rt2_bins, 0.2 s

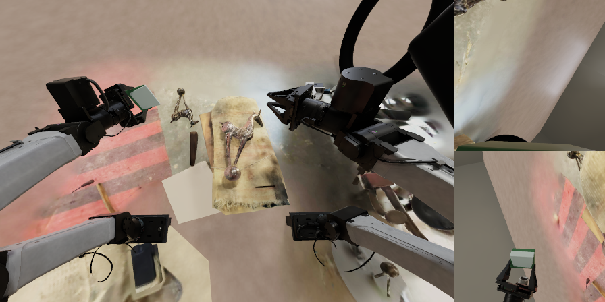R 336 -118 505, 64 68 -36, -37 -14 -92, 27. L 401 304 428, 82 -17 -55, 58 30 76, 75. Camera 53 12 857, 35 -1 -93, -2 -100 0

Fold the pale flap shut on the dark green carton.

0 128 128 127 128 128 128 183 126 149 120 126 139 140 66
